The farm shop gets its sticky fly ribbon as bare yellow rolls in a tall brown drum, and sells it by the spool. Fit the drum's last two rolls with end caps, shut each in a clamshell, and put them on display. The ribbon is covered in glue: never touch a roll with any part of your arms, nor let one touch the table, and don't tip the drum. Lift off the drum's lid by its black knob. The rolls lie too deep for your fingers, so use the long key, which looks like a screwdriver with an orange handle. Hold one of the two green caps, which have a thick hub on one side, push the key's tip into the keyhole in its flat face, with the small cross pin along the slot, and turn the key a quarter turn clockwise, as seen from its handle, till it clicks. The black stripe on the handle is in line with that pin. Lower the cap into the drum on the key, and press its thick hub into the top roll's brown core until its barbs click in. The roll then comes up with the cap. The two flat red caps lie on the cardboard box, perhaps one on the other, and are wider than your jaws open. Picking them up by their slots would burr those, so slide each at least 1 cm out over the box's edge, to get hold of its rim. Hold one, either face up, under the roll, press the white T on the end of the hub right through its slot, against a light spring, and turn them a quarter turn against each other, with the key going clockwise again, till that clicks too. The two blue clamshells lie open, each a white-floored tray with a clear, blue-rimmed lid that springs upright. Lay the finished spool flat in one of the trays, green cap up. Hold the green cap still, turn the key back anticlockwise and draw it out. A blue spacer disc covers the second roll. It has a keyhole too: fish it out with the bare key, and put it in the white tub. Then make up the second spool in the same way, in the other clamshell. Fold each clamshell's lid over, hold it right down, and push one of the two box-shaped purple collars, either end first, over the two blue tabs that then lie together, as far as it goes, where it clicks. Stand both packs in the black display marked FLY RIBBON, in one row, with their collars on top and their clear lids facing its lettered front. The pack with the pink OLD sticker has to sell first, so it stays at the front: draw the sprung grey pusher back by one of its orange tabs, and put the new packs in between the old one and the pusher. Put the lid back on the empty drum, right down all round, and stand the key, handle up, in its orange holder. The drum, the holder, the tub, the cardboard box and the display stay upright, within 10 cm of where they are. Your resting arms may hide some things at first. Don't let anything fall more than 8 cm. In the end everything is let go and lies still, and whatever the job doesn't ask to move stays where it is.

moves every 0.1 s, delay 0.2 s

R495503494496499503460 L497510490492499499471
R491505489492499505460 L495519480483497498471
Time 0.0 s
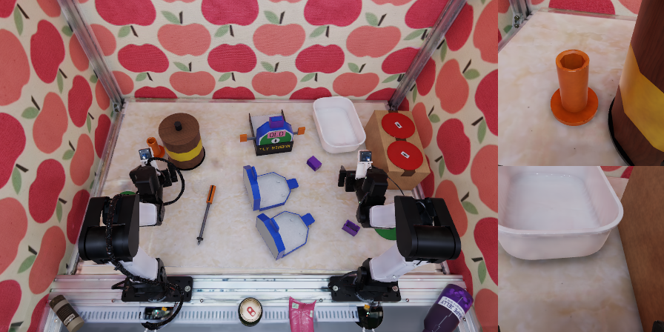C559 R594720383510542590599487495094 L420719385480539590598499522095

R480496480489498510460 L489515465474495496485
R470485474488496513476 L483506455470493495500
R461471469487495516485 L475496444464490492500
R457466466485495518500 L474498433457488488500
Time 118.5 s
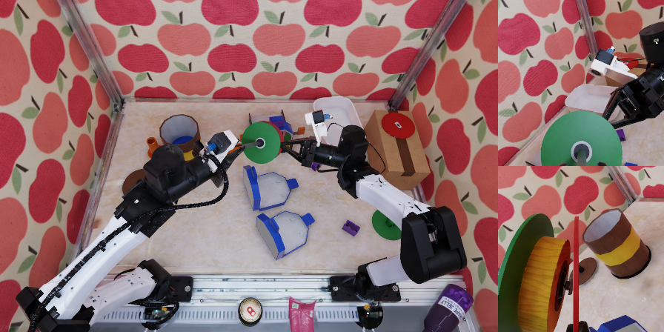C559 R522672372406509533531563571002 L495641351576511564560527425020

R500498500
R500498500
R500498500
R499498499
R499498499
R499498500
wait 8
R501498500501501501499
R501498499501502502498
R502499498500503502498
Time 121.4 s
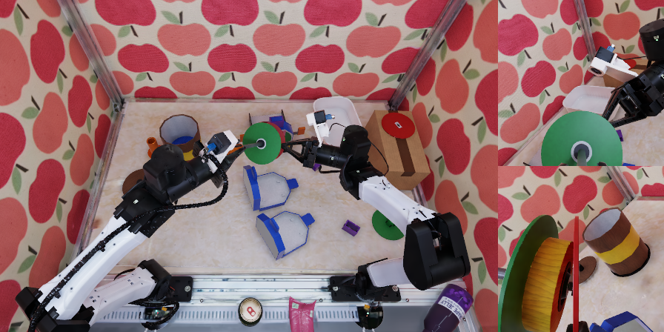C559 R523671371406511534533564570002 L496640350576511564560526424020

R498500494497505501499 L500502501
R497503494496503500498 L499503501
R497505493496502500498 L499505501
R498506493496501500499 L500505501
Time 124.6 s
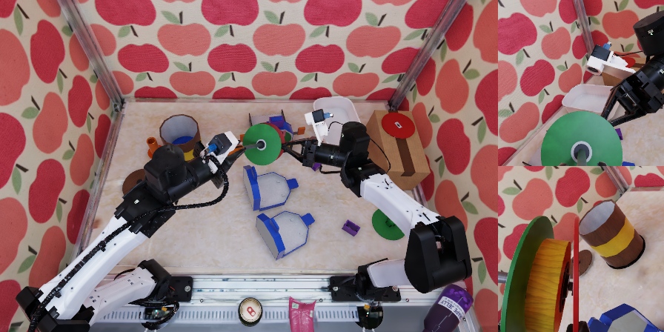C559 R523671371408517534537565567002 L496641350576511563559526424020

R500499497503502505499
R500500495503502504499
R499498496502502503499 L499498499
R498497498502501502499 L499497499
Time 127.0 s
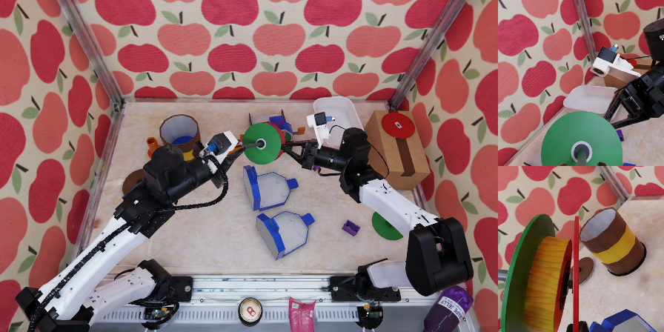C559 R523671370408512537536565567002 L496641350576511564560526424020

R502502499500502501499
R502504500498501499499
R501503501497500498499
R501503501497500497499
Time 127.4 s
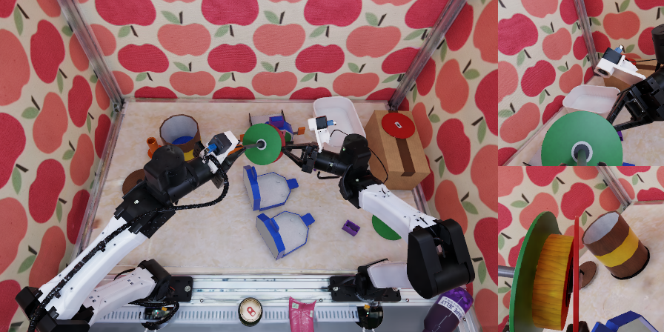C559 R523671369408508539534565568002 L496641350576511564560526424020

R501501501497499497499
R500499503497499497499
R500498503497499497499
R500498503498499497499
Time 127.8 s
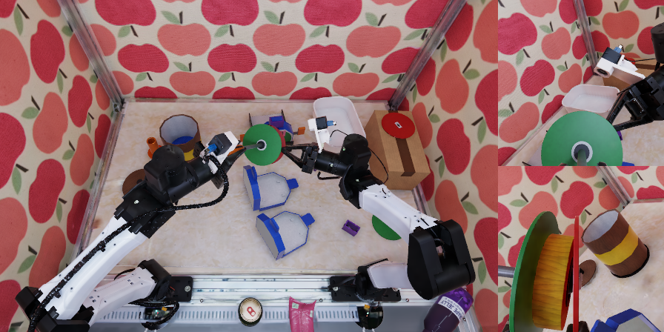C559 R523672369408509538535565567002 L496641350576511563559526424020

R501499503
R501499503
R501499502
R501499502
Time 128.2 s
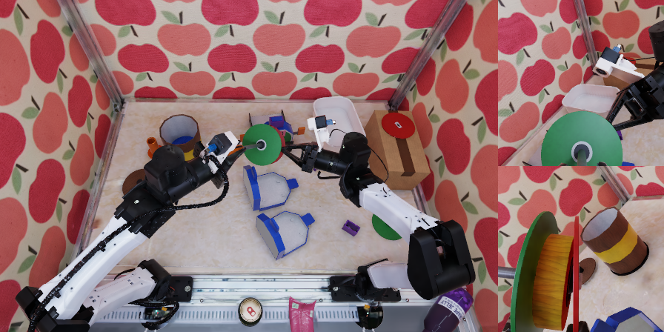C559 R523672369408511538535566566002 L496641350576511564559526424020

R501499502
R501500502
hold
hold
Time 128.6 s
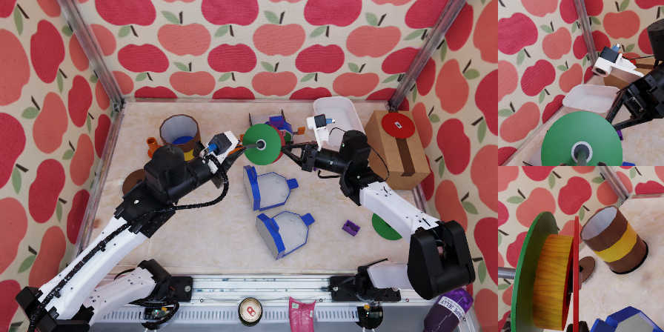C559 R523671369408512538536566566002 L496641350576511564560526424020

hold
hold
hold
hold
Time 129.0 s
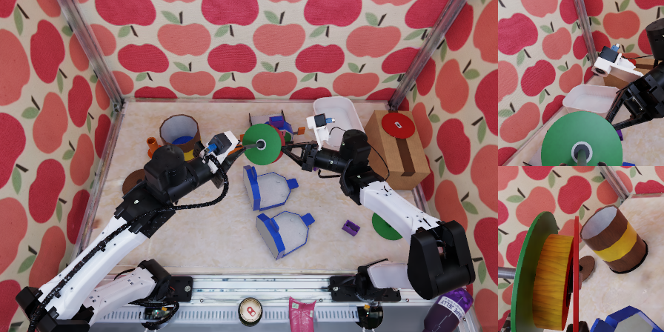C559 R523671369408513537536566566002 L496641350576511564560526424020

hold
R500502502499502500499 L500499501
R500503502498502500499
R500503503496504499499 L501500502
R500502503495505499499 L501500502
R499502503493506499499 L502500503501500499490
R498500503493507498499 L502501503
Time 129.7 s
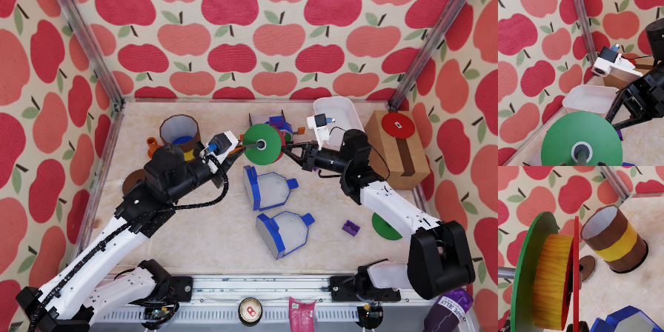C559 R523671369408513537536566566002 L496641350576511564559526424020

R498499503494507498499 L503502504
R498498502494507498499 L504503505
R498499500495506499499 L506506505
R497499499496505499499 L507509506
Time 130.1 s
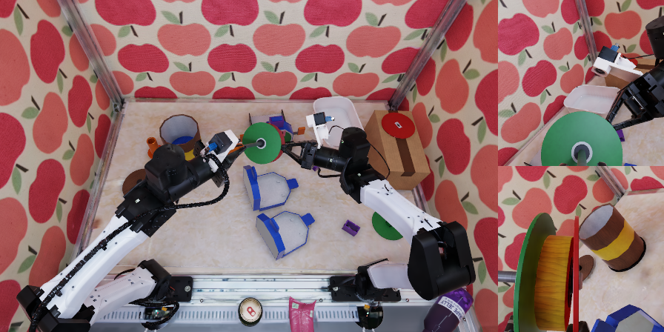C559 R523671370409515539538568562002 L496641351576511564560526425020

R496499497498503499499 L507510504500502500490
R496498495 L507510503
R495497493499499499499 L506509499501505503490
R494497492498497498499 L506509497502507504490
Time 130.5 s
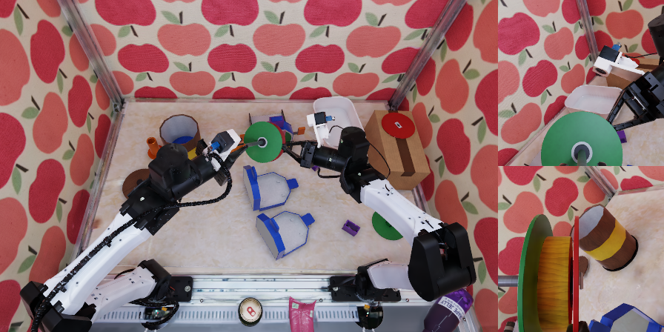C559 R523672371411518542542570558002 L497643353576510564560527425020

R494497491497495497499 L507509496504511508490
R494498490496492495499 L508510494506514511490
R495499491495490494499 L508510493508518514490
R495500491493488493499 L508509491509520517490
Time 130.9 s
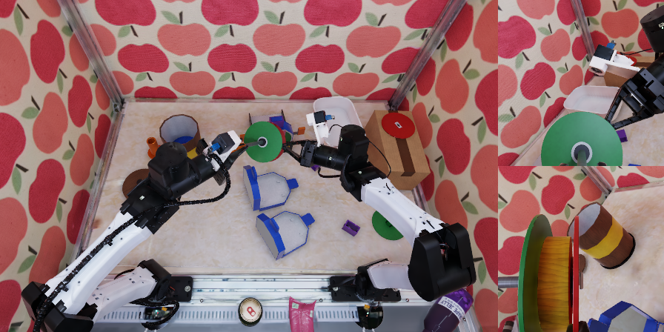C559 R524671371412521542544570557002 L497643352578510561556531423020

R494503490492486493499 L507512491509521519490
R494506488490484492499 L507516489508522520490
R494508487489484492499 L506518488508522520490
R493507485489483493499 L505520488507522520490
